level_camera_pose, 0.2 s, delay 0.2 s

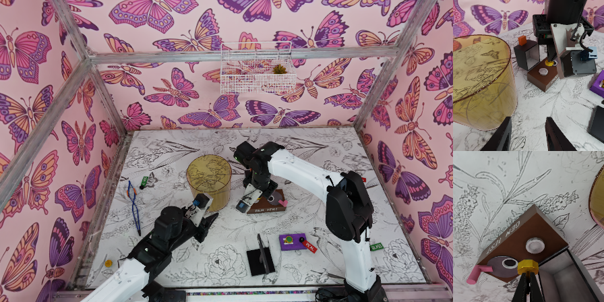R 101 782 442, 3 100 8, -78 -3 62, 3. L -62 730 349, 62 40 68, 73 2 -68, 36. Camera 887, -1 77 64, 100 2 0
R525696360503600508422497562003 L484683337562540568573502432036

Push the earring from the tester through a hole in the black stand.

R527683353471595494432484571000 L500673333581515556555511417037
